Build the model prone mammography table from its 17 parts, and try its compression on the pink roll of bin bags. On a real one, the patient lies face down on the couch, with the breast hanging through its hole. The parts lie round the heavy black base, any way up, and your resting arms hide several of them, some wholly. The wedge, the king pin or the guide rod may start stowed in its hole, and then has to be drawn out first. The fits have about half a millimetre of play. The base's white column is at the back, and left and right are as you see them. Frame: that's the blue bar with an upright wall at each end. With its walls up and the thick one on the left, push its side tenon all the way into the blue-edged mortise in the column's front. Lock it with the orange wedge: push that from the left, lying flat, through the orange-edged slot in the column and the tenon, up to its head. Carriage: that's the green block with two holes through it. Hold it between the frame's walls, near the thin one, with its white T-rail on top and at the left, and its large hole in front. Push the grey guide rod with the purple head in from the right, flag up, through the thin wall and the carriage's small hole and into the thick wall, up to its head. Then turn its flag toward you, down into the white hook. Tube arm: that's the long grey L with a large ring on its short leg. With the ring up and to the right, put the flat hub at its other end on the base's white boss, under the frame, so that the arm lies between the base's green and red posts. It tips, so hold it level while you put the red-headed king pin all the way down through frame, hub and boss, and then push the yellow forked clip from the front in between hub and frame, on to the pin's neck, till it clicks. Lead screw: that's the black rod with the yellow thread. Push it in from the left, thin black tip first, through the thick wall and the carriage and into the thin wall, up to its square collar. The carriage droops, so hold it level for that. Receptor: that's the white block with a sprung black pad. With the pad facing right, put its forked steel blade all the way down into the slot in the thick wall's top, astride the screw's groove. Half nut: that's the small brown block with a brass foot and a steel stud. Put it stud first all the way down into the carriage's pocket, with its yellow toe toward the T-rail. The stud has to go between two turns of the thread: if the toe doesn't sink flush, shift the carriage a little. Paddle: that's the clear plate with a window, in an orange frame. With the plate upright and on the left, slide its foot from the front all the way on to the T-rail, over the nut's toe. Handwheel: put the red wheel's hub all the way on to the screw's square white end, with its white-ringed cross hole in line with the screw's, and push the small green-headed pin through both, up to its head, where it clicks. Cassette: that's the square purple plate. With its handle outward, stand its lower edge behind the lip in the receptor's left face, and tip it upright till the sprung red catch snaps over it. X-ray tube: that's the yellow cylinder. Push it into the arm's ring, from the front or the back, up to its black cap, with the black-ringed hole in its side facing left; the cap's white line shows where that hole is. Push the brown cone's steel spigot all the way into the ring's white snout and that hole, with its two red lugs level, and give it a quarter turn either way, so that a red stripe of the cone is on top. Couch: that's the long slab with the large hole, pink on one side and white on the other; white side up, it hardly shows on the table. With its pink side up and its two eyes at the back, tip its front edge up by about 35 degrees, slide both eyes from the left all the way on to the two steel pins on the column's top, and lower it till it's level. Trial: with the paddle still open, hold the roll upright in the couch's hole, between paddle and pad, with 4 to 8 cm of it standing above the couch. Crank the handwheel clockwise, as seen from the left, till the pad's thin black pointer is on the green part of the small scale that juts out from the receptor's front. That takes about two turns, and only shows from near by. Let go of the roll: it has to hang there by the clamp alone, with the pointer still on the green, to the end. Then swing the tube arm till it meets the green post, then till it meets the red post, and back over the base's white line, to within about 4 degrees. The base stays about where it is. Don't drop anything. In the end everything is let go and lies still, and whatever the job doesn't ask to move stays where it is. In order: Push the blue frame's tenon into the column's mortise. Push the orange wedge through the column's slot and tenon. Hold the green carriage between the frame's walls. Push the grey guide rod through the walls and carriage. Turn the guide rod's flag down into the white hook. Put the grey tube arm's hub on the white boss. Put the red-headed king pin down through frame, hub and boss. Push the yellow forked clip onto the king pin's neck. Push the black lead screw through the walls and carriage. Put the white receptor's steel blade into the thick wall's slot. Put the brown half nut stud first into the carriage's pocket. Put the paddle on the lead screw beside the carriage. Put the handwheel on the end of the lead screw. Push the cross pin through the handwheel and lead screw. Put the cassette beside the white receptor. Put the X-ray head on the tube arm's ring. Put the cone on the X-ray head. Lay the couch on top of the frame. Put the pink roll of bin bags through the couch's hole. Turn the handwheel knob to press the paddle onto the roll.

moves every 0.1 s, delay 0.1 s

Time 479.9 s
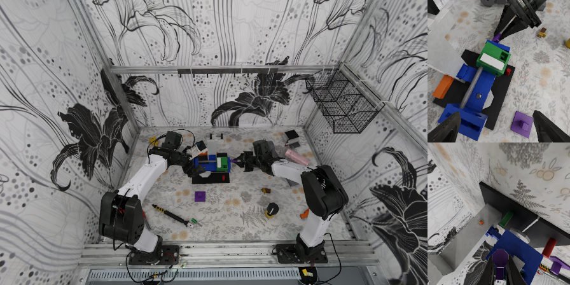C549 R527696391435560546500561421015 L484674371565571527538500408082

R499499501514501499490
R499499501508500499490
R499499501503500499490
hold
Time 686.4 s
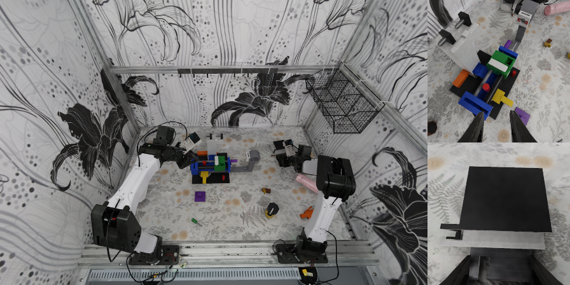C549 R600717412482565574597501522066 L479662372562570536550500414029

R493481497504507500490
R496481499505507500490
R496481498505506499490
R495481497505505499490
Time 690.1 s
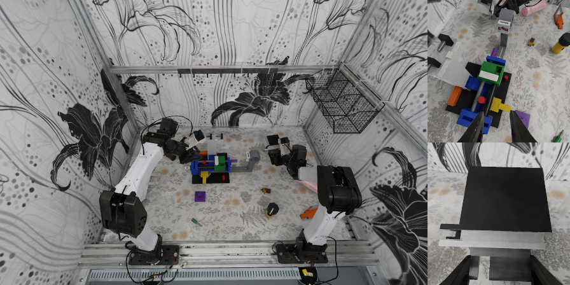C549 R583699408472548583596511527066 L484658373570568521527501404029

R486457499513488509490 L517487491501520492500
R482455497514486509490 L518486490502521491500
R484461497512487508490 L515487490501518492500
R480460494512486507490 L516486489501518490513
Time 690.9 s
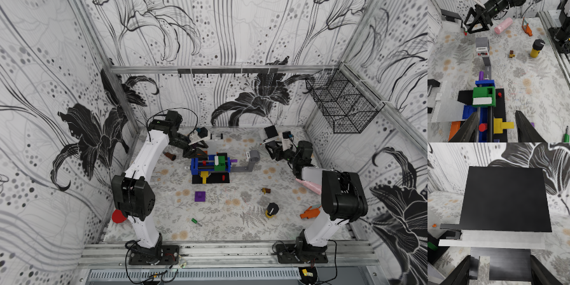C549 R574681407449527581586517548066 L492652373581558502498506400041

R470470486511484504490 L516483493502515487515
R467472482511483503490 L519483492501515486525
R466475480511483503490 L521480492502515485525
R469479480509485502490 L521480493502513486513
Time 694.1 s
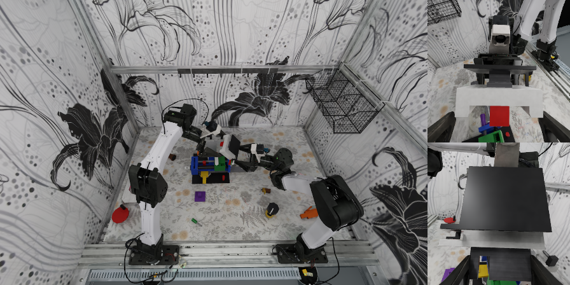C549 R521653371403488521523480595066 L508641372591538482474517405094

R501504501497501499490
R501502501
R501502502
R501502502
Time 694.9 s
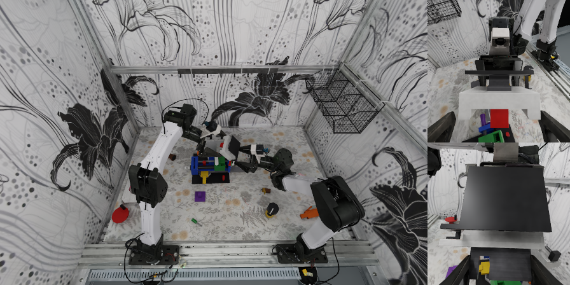C549 R521654371403490522523483596066 L508641372591538482474517405094

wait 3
L507505498
L513508496
L513510496
L514505496
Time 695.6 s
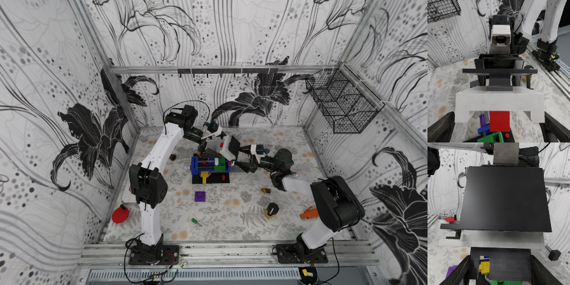C549 R521654371403490522524484596066 L509643372591538482474516405094

L511500498
L509499498
L507500498
L506500499
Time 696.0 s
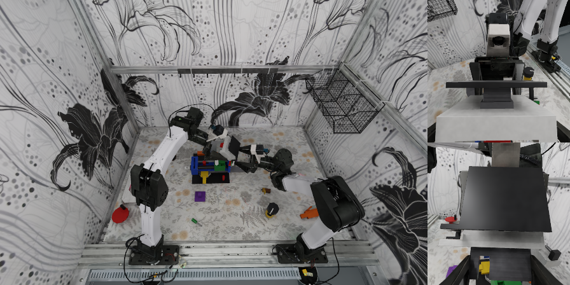C549 R521654371403490522524484596066 L515645371591538481473516405094

L507501498
L508501497
L506500497
L502498498
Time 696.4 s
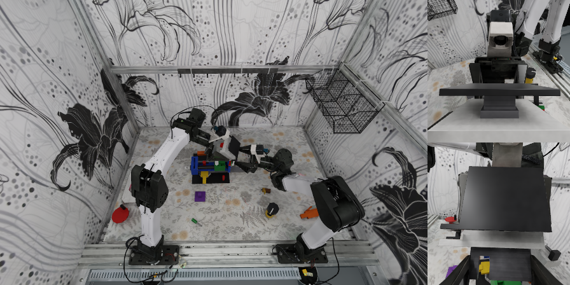C549 R521654371403490522524483596066 L517646371591538481473516405094

L500498499
L499498498501499500460
L499498498500499500460
L498498498501499500460
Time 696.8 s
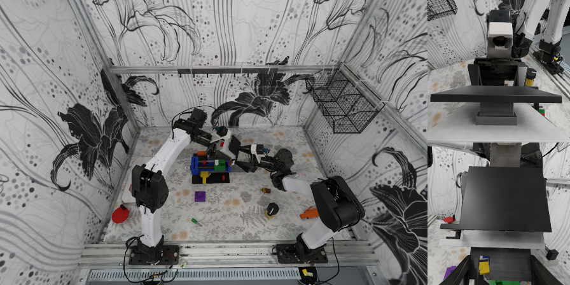C549 R522654371403490523525483595066 L518646371591538481474516405080

L499498498501499500460
L499498498501499500460
L499498499
hold
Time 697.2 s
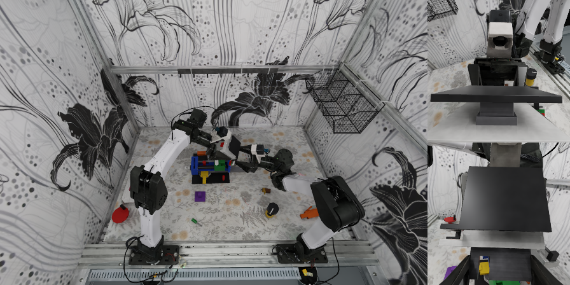C549 R522654371403489522524482595066 L518646370591538482474517405080

hold
hold
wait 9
R499501501499500500515
R499501501499500500515
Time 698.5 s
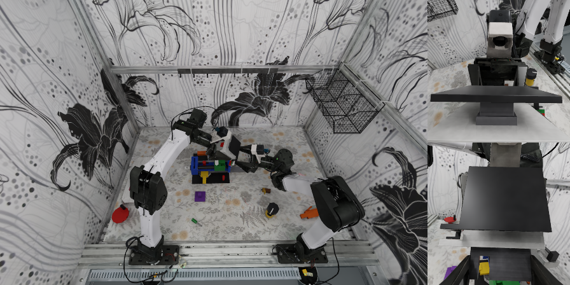C549 R522654371403489522524482595066 L518646370591538482474517405080

R499501501499500500513
L500498500
L501497500
L501497499
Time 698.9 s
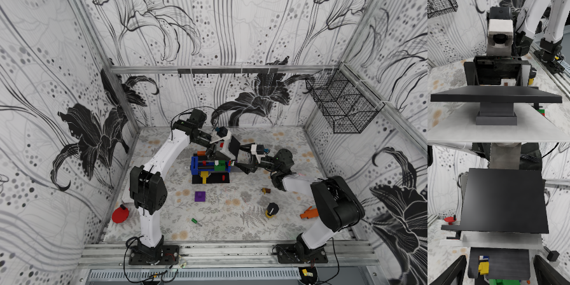C549 R522654371403489522524483596079 L517647370590539483475516404080

R509501499 L502497499
R518502497501501500500 L502497500
R526503494 L502498500
R530502492 L502498500
R529495484500500501500 L502499500
R528490476498500501500 L501499499
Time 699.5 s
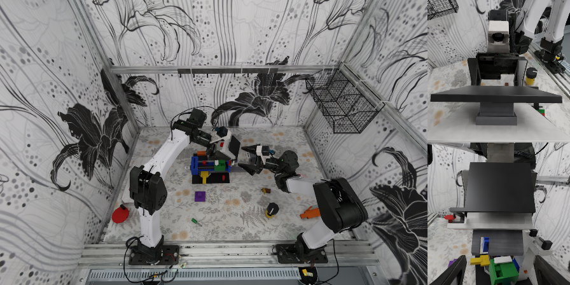C549 R528655371404490525526484595079 L518646370591539483475517405080

R514486466493502500500 L494504506500498503490
R499485461489503499500 L486509512499495507490
R489491463485505499500 L481513517499492511490
R481512470482507496500 L475517522500490514490
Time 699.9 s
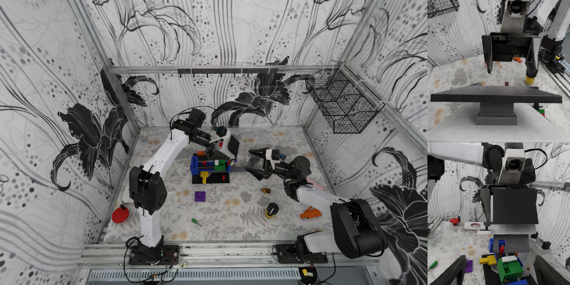C549 R532647359404489526527485595079 L516646371590540485477516404080

R478532480480509492500 L473523524499490517490
R479541488480510490500 L473527522498491518490
R478544495485510489500 L472530522497491519490
R477544499490510489500 L469535520495491520490
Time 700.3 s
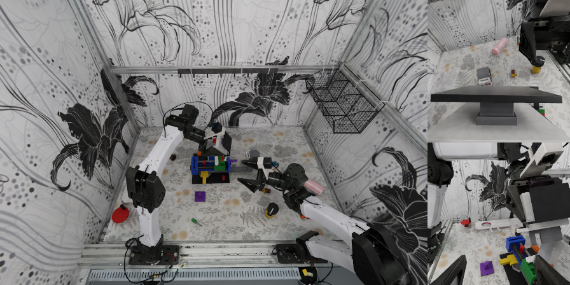C549 R524649349404496528528497596079 L509646376587548493484516403080

R475543501493508489500 L469535518495492520490
R476542501496507489500 L463535518495491522490
R478539500498507490500 L458536517494491523490
R485528501500506493500 L464533513494493520490
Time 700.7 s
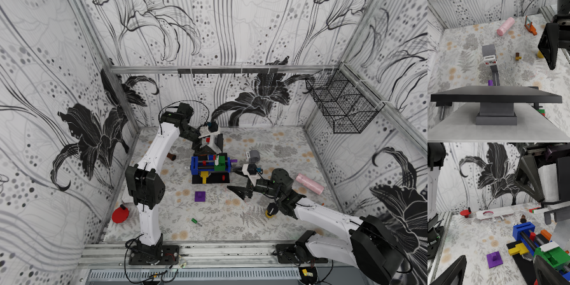C549 R514661346406510532532504595079 L499651381578562501492512401080

R494518503501505495500 L461534510493494521490
R501508506503504498500 L458536508492494522490
R502504504503502499500 L462533507493495520490
R501504502 L460537505493496520490
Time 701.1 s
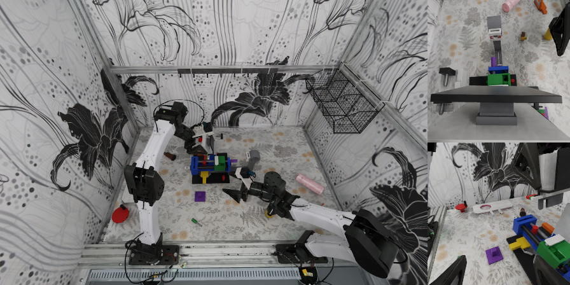C549 R511666346407514535536503593079 L490655384569572504497509400080

R501504501 L463539503492497519490
R501504501 L466539502492497518490
R501503501 L470539502492498516490
L478540500492499513490
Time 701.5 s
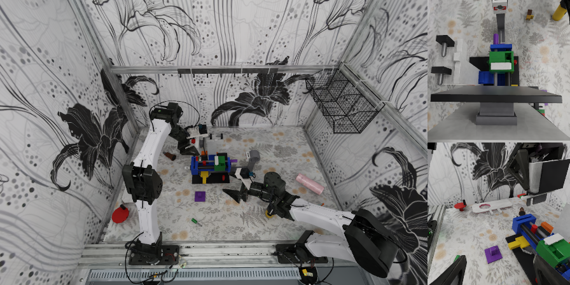C549 R511667346408515536536502593079 L481660385559581506501507400080

L484539499493500510490
L489536499494501507490
L491529501496501506490
L492522502498501505490
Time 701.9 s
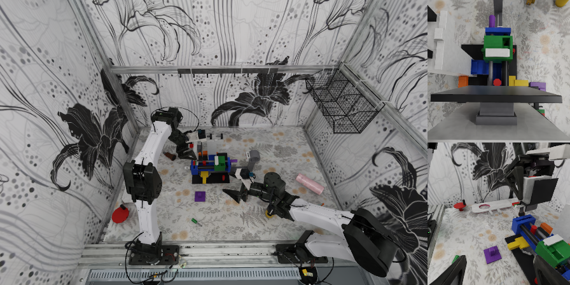C549 R511667346408514536536501593079 L477668384553585502502501400080

L492520501499500505490
L492520500499500505490
L492518499499500505490
L492510500500500505490
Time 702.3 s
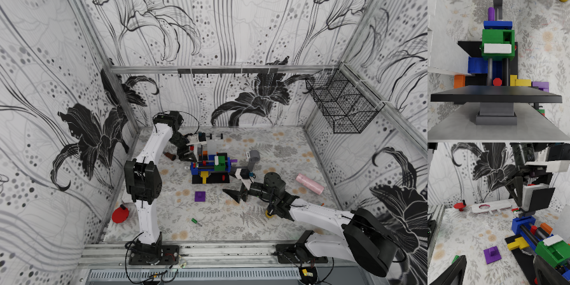C549 R511667346408514536536501593079 L477673385553585501502500400080

L492505499500500505490
L492502498500500504490
L493502497500500504490
L492503497499500505490
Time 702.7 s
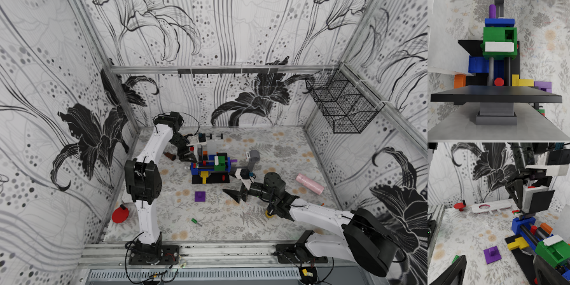C549 R511667346408514536536501593079 L477675386553585502502501400080

L492503497499500505490
L493503497499501504490
L495502498499501503490
L497501498
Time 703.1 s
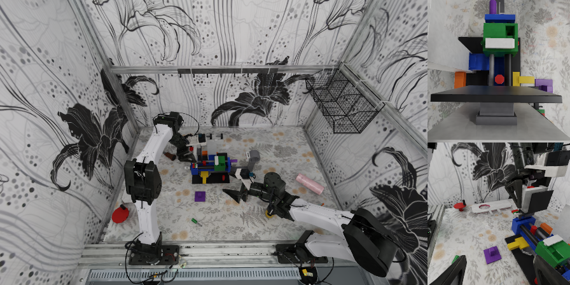C549 R511667346408514536536501593079 L475675385551586502502501400080

hold
hold
hold
L501500502
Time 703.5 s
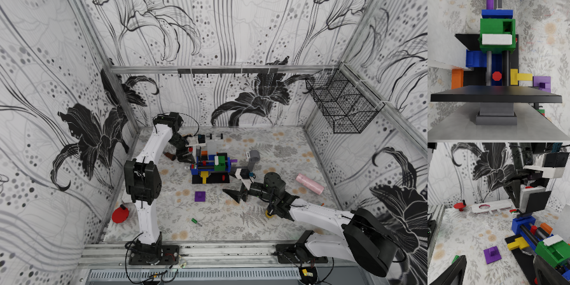C549 R511667346408514536536501593079 L475675385549587501502500400080

hold
L501502501
L501502501
L501502501
L501502501
L501502501
L502504500
L502505500498499500490
L502507500
L502510500
L502510500
L502510499
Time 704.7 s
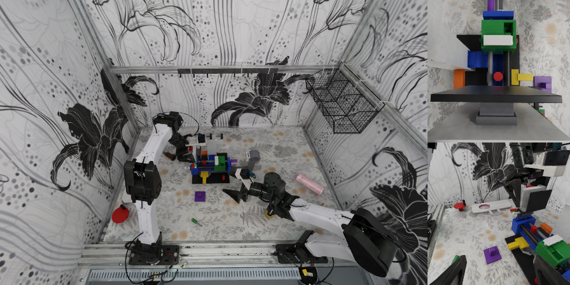C549 R511667346408514536536501593079 L475675385549587502501501400080

L502510498
L502509497
L502509497
L502509497
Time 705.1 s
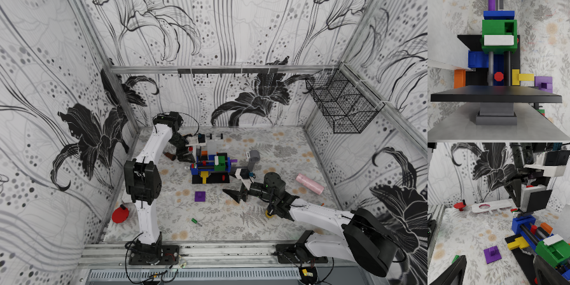C549 R511667346408514536536501593079 L475675385549587502501501400080

L502507498
L501504499
L501503500
L500503500
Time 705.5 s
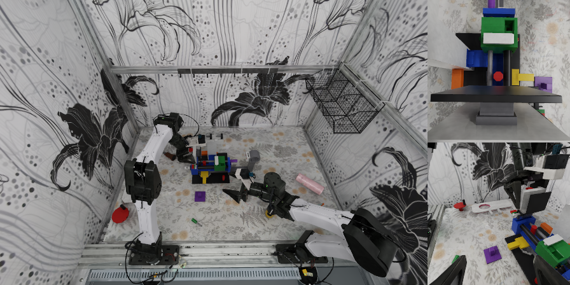C549 R511667346408514536536501593079 L475677385549587501502500400080

L500502500
L500502500
hold
hold
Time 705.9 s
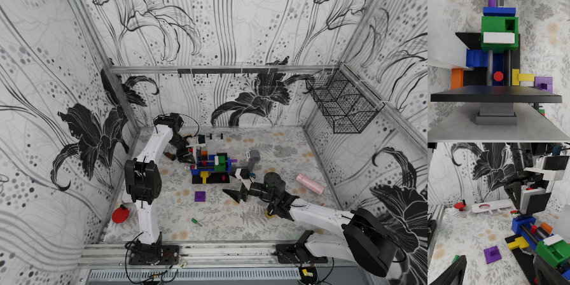C549 R511667346408514536536501593079 L475677385549587501503500400080

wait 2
L501501499
L501502499
L501503499
L501503500
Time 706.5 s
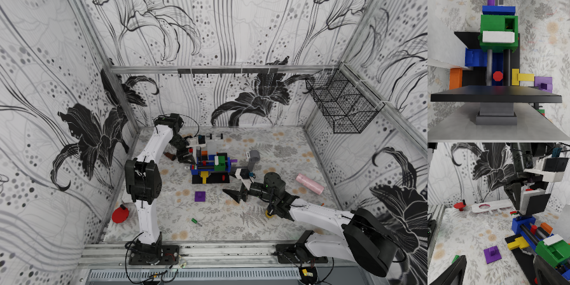C549 R511667346408514536536501593079 L475678385549587500503499400080

L501502500
L501502500
L501503500
L500504500
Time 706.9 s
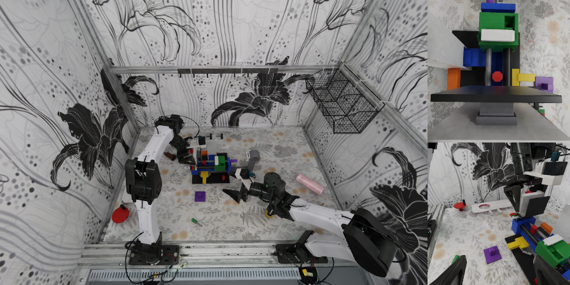C549 R511667346408514536536501593079 L475680385549587500503498400080

L500503500
L500502500
hold
L500498500
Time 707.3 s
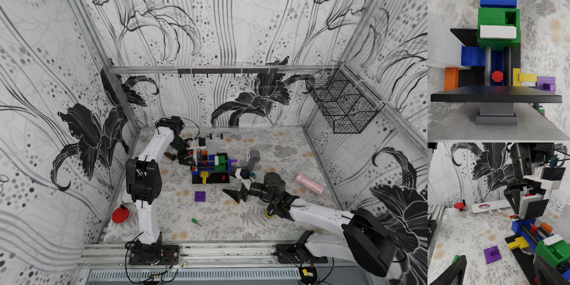C549 R511667346408514536536501593079 L475682385549587500503498400080

L500496500
L500496500
L500496500
L500496500
L500496500
L500496500
L500496500
L500496500
L500496500
L500496500
L500496500
L500501500502500500490
L500505500
L500508500503500500490
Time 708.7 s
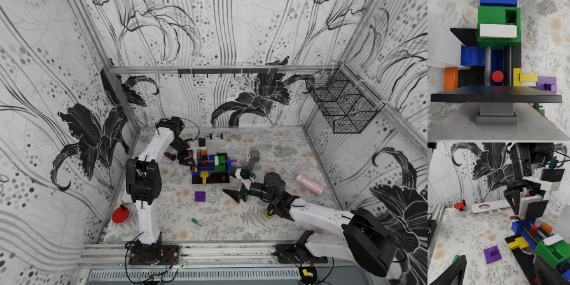C549 R511667346408514536536501593079 L475683385549587500503499400080

L500507501
L500505501
L500503501
L500504501
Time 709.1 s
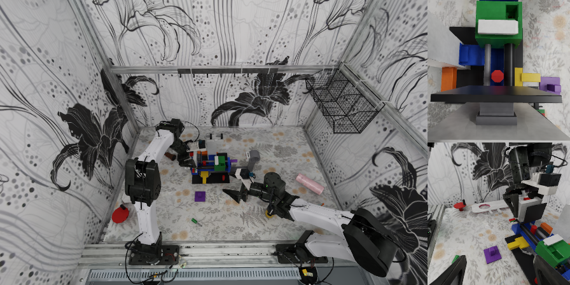C549 R511667346408514536536501593079 L475685385549587502503500400080

L500505501
L499505500
L499506500499500501490
L499506499
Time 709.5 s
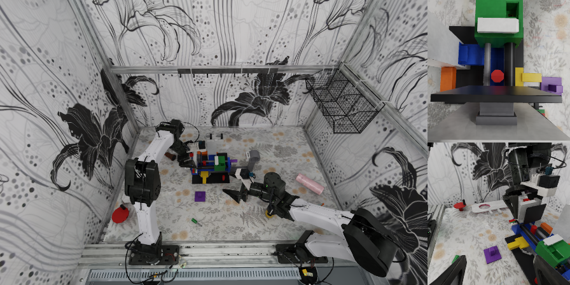C549 R511667346408514536536501593079 L475686385549587502503501400080

L499506500
L499506500
L499506500
L499506500
L499506500
L499506500
L499506500
L499506500
L499506500
L499506500
L499506500
L499505500
L499505500
L499504500
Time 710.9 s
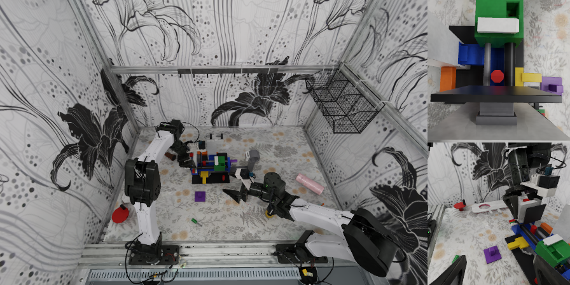C549 R511667346408514536536501593079 L475686385549587502503501400080

L499504500
L499504500
L500501500501500500490
L501498500502500500490
L501498500502500500515
L500499500502500500515
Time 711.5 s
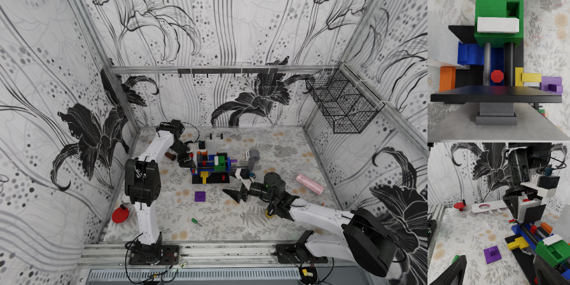C549 R511667346408514536536501593079 L475686385549587502503501400080

L500499499502500500514
L500498499
L500496499
L501495499
